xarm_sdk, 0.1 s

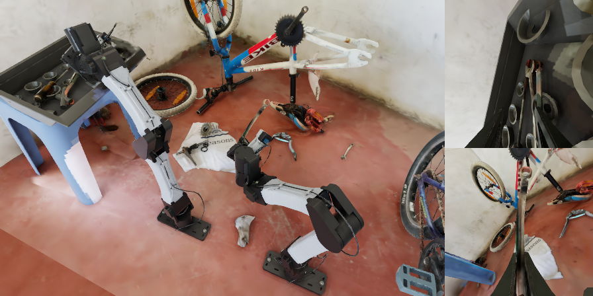R 256 92 255, 91 41 -8, 27 -72 -64, 13. L 126 628 497, 31 87 -38, 26 -46 -85, 44. Camera -431 -162 983, 62 30 -72, 43 -90 -1
right.set_servo_cartesian([256.4, 92.4, 254.8, -97.1, -49.5, -60.2])
right.set_gripper_position(117)
left.set_servo_cartesian([126.2, 628.3, 497.2, -113.9, -22.0, -10.4])
left.set_gripper_position(409)

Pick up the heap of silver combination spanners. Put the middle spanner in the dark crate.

right.set_servo_cartesian([256.5, 92.4, 254.8, -97.1, -49.5, -60.4])
right.set_gripper_position(0)
left.set_servo_cartesian([126.4, 630.1, 492.4, -114.9, -22.0, -10.1])
left.set_gripper_position(411)
